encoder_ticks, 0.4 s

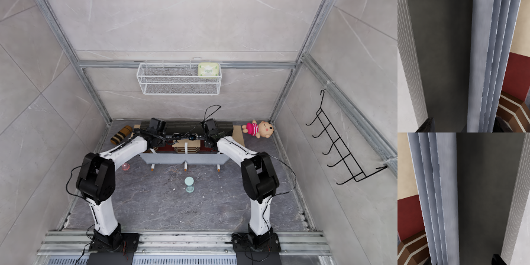R joints 27 112 85 -19 18 -71, 493 -122 139, 72 0 -69, 69 -1 72, 48. L joints -23 109 83 -20 -16 74, 495 149 141, 71 0 -70, -70 1 -71, 48. Camera -125 -53 888, 65 -1 -76, 0 -100 0
2353,3322,3009,1836,2256,1243,48,1788,3292,2992,1822,1865,2893,48

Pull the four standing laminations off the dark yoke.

2352,3337,3003,1833,2255,1242,47,1787,3307,2974,1836,1863,2897,47
